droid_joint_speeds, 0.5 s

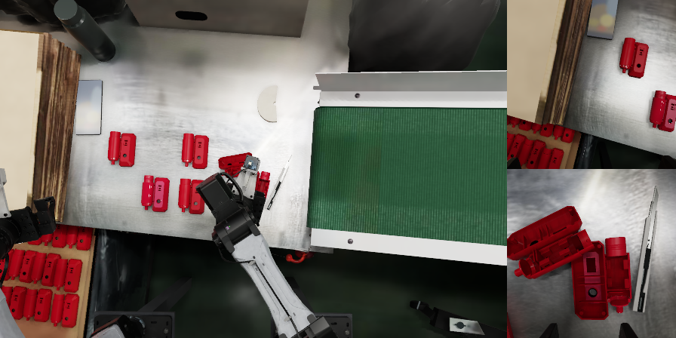R joints 34 101 76 -49 19 47, 349 -63 110, 39 -12 -91, -28 -96 1, 43. L joints 29 85 98 -75 9 16, 308 368 294, 49 9 -87, 17 -98 -1, 94. Camera 286 -92 1083, 12 1 -99, 0 -100 -1

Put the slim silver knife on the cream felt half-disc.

[-0.08, -0.20, -0.22, 0.08, 0.12, 0.01, 0.56, 0.00, 0.00, 0.00, 0.00, 0.00, 0.00, 0.00]
